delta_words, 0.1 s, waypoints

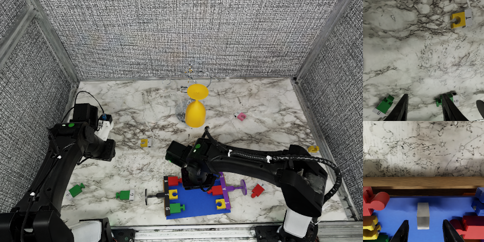R 51 779 259, 0 100 -1, 100 0 9, 43. L -263 704 347, 5 97 25, 99 -1 -16, 42. Camera 844, 0 82 57, 100 0 0

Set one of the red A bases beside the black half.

R left 3 down 13 away 2 tipleft 1 open 1 L up 1 tipaway 0 open 1
